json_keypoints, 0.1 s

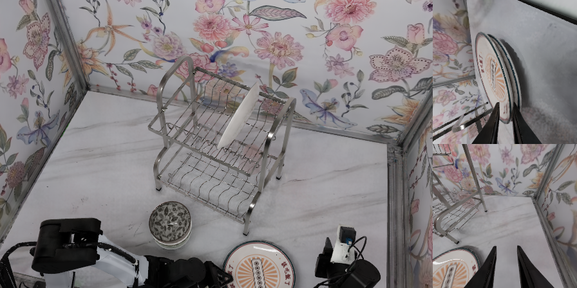R 251 -355 186, 92 9 -38, 10 -100 -1, 32. L 147 -105 43, 40 -71 -58, -30 49 -82, 19. Camera -251 -175 1204, 58 14 -80, 24 -97 0
{"right": {"points": [140.9, -366.2, 231.0, 248.9, -329.0, 185.9, 254.1, -380.8, 185.6]}, "left": {"points": [99.3, -19.4, 112.3, 141.3, -95.0, 26.8, 153.2, -114.4, 58.9]}}

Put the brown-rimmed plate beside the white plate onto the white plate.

{"right": {"points": [141.0, -366.2, 231.0, 249.0, -328.7, 185.9, 254.2, -381.0, 185.5]}, "left": {"points": [93.9, -9.9, 116.2, 135.7, -85.4, 30.5, 147.7, -105.1, 62.9]}}
